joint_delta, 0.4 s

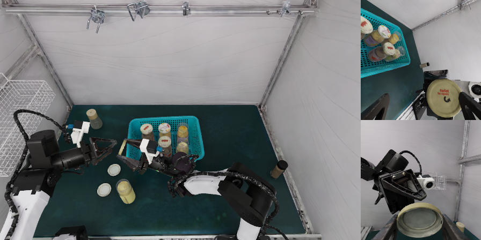R joints 53 100 49 77 -22 4, 232 122 333, 20 90 39, 96 -26 10, 55. L joints 4 50 51 -29 60 -40, 246 172 322, 51 -83 -24, -25 -40 88, 88. Camera -127 -50 895, 65 -2 -76, -1 -100 1

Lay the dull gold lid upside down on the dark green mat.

R446347363339440482488 L390471464416319598501
